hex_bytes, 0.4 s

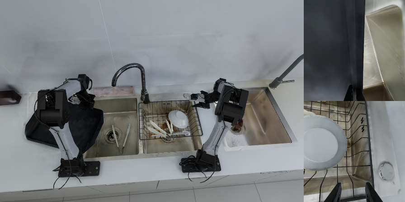R 272 895 560, -63 76 18, -2 -24 97, 36. L -364 915 528, 3 100 -1, 26 0 97, 5. Camera 942, 1 84 54, 100 -1 0

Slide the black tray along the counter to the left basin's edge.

800800800800800800A1476585082A80880B89AFFF
